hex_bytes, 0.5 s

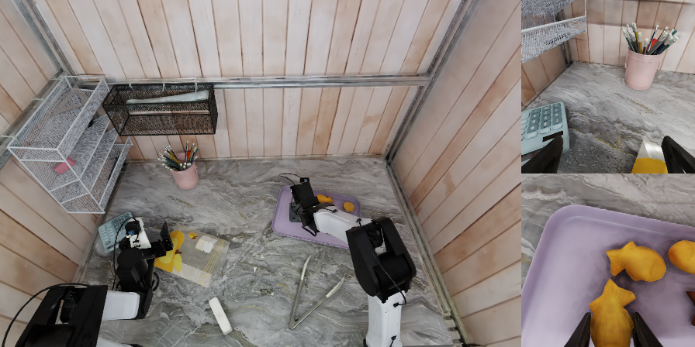R 132 862 537, 0 81 59, 100 1 -2, 38. L -363 779 423, -17 19 97, 98 -5 18, 93. Camera 894, -1 77 64, 100 2 0

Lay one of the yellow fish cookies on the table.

8947E8780821853808A16800800800800800800000
